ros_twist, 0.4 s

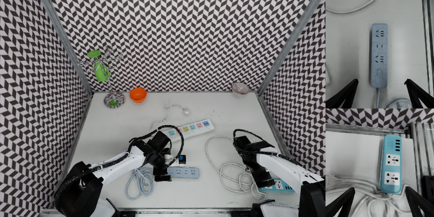R 172 -369 76, -3 -61 -79, -100 -4 7, 94. L 194 55 78, -2 -48 -88, -100 3 1, 93. Camera -86 80 883, 62 1 -79, 0 -100 -1

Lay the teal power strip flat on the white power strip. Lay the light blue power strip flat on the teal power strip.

right_twist: {linear: {x: -0.042, y: -0.035, z: -0.010}, angular: {x: 0.00, y: -0.01, z: -0.10}}
right_gripper: {position: 0.094}
left_twist: {linear: {x: 0.000, y: 0.000, z: 0.000}, angular: {x: 0.00, y: 0.00, z: 0.00}}
left_gripper: {position: 0.094}
